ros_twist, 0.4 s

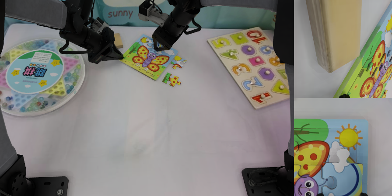R 440 -38 31, 24 30 -92, 81 -59 1, 39. L 403 96 17, 14 -66 -73, 14 -72 68, 0. Camera -61 44 533, 50 -5 -86, -5 -100 3

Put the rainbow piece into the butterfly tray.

right_twist: {linear: {x: -0.001, y: 0.001, z: 0.000}, angular: {x: 0.00, y: 0.00, z: 0.00}}
right_gripper: {position: 0.036}
left_twist: {linear: {x: 0.000, y: 0.001, z: 0.000}, angular: {x: 0.00, y: 0.00, z: 0.00}}
left_gripper: {position: 0.000}
